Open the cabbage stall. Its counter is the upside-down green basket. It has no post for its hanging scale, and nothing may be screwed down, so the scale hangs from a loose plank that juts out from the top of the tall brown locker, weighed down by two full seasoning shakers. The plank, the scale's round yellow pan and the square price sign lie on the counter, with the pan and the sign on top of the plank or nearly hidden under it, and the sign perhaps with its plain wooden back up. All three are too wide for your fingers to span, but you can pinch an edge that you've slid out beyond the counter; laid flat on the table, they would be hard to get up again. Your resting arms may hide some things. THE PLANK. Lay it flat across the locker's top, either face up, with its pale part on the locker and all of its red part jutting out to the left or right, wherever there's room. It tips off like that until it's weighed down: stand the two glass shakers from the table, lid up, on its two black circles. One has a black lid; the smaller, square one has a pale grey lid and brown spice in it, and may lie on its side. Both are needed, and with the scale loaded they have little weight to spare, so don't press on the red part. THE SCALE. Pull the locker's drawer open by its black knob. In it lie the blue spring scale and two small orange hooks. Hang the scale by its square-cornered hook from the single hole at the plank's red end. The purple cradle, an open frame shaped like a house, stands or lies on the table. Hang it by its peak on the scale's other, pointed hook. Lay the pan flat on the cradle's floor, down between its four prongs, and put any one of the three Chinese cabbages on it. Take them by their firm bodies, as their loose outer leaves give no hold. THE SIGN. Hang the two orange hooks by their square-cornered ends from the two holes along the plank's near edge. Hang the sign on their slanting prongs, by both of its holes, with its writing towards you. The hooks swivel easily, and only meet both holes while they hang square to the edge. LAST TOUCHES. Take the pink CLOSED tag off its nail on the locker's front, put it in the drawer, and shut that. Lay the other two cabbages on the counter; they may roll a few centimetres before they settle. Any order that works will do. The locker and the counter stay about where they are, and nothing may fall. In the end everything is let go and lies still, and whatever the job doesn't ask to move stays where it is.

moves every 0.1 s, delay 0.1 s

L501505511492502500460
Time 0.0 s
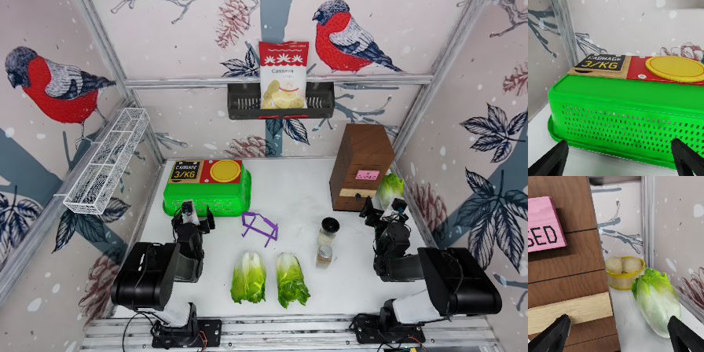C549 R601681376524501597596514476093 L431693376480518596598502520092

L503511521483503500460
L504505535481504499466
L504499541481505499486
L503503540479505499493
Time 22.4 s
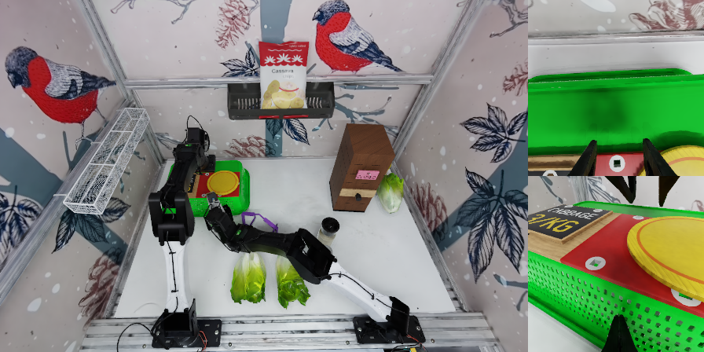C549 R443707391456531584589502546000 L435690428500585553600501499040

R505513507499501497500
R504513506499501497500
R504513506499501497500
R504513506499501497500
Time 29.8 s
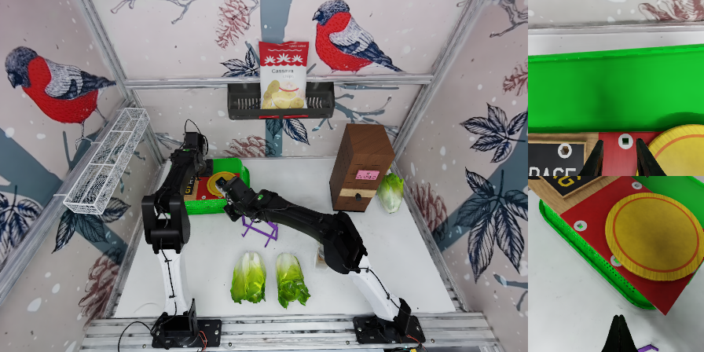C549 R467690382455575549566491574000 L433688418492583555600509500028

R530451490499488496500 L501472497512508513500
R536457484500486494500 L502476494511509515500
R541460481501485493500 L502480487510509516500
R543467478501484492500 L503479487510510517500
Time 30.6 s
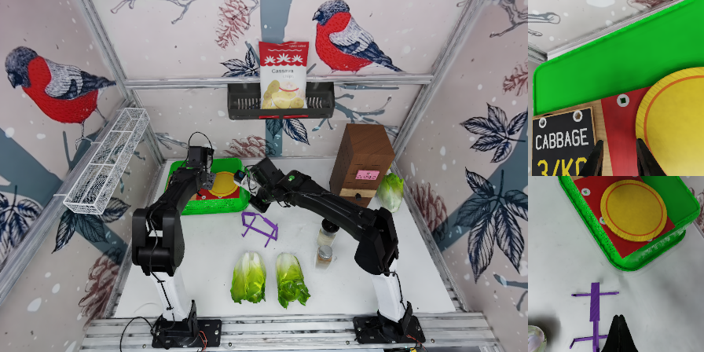C549 R491678375457582538544482588000 L435686406482574564591537483028

R541492467497482492500 L502478491511508517500
R531491474497486494500 L501480495510506513500
R531491473495485495500 L501479495510506514500
R533492470493484495500 L502480493510507515500
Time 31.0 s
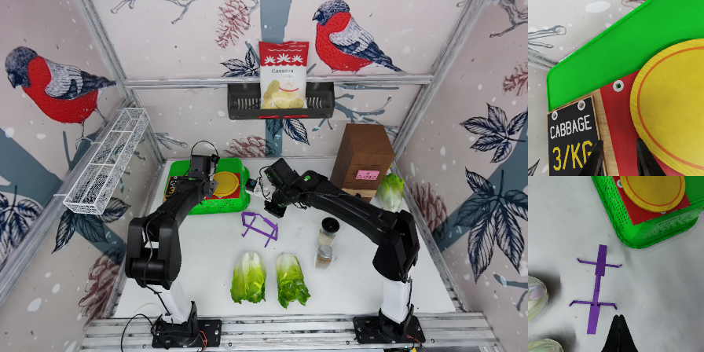C549 R499677370458585532532481593000 L435686403478570568585548479028

R539495466491483494500 L503482488510507516500
R542492464490482496500 L504481487510507518500
R542491462488480498500 L504479488511507519500
R537492462488481499500 L503480490511506517500
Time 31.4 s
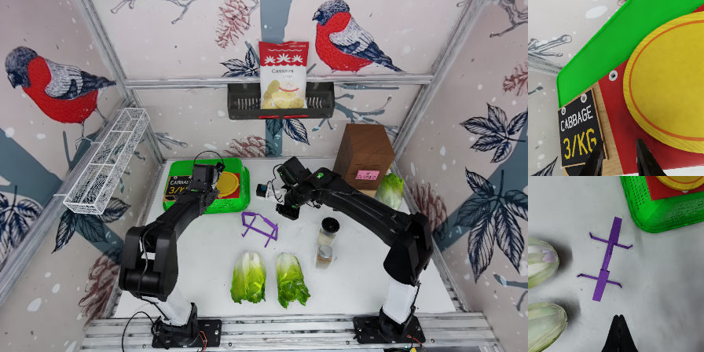C549 R512678364459590518517488598000 L437686395473562573573563473028

R538494461487482501500 L502481491512506517500
R538495459487482503500 L502482491512506518500
R537495459487483505500 L503482491512505517500
R538495461488485508500 L504481493512505518500
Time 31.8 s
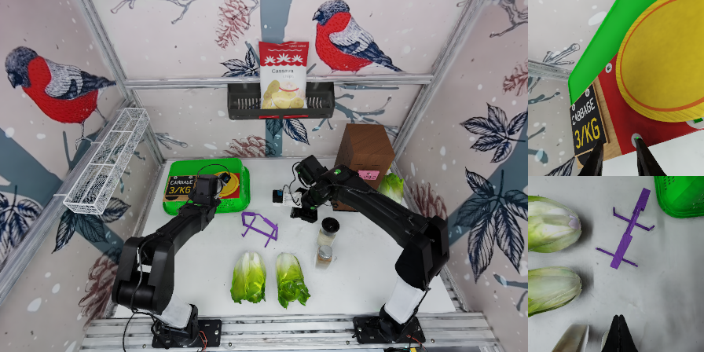C549 R523679358458591505505497600000 L438687390469555578561574471028

R537496461489486511500 L503481494513504518500
R535497462489488512500 L502481494513504517500
R534497464490491515500 L502483495513503517500
R533497465491493517500 L502482497514502517500
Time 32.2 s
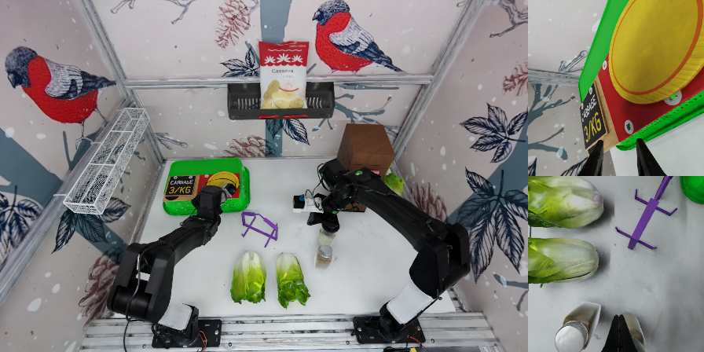C549 R538681351449586494498506600000 L439689386465544583543586472028

R532498466492494518500 L503481499514501517500
R531498471494498520500 L503486499513501517500
R530499474496500522500 L503492499512500518500
R523498477497501520500 L502497500510499515500
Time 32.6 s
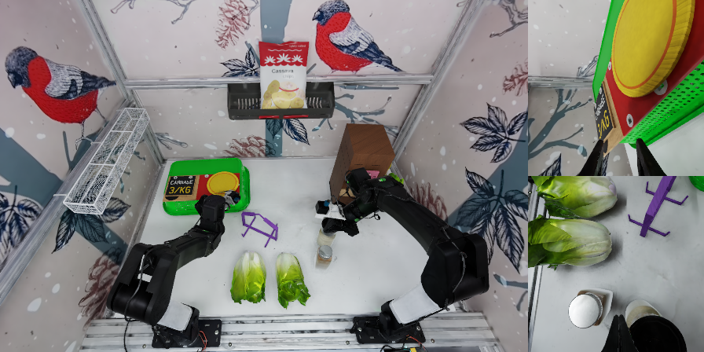C549 R552686347437577492501510599000 L440690384462532587526594477028

R521498485500503522500 L504508498506499517500
R520500491503505524500 L505513497505499518500
R522504499506507526500 L504508498505499513500
R521506507510508526500 L501498500505499508500
